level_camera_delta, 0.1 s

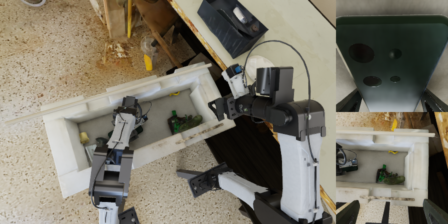R 279 492 201, -22 87 43, 90 1 43, 92. L -54 853 141, -11 99 -10, 57 -2 -82, 82. Camera 993, 18 94 29, 98 -19 0

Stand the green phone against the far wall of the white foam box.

R468491482507479509500 L512459511506499488487
